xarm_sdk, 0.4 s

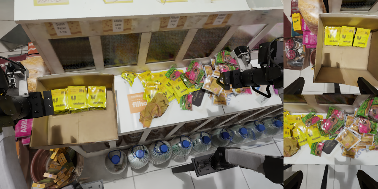R 289 -354 272, 49 -1 -87, 2 -100 2, 92. L 278 355 310, 47 1 -88, 1 -100 -1, 92. Camera 19 134 815, 42 -19 -89, -21 -97 11
right.set_servo_cartesian([289.1, -354.1, 272.4, 178.7, -29.0, 1.8])
right.set_gripper_position(850)
left.set_servo_cartesian([278.1, 355.2, 309.9, -179.6, -28.0, 0.5])
left.set_gripper_position(850)

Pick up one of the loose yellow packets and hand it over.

right.set_servo_cartesian([343.4, -301.8, 181.1, 176.3, -46.6, 16.4])
